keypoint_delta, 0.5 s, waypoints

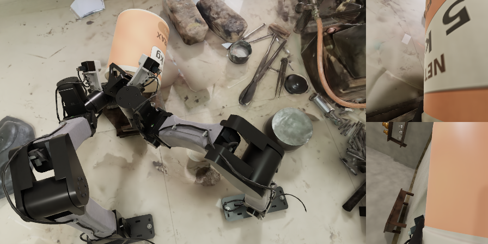R -193 568 364, -47 7 88, 42 90 15, 6. L -212 695 384, 47 43 77, 81 -55 -19, 6. Camera 787, 0 94 33, 100 0 0

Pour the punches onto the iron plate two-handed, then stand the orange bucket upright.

R540399501464602448457590429 L526393445462589452471580432
